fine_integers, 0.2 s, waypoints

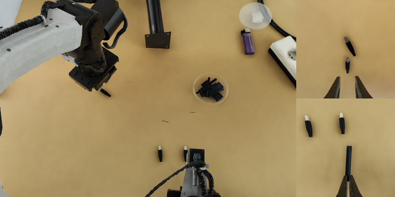R 64 -84 36, 40 -5 -92, -7 -100 3, 4. L 327 131 52, -1 1 -100, 81 -59 -1, 24. Camera 2 -3 711, 40 2 -92, 1 -100 -1
6406,-8392,3561,30348,-1042,6326,421,32696,13079,5192,-27964,-14132,82,2398

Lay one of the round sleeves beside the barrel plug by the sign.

7046,-8137,2853,30571,-80,6935,132,32703,13075,5199,-27966,-14133,80,2364
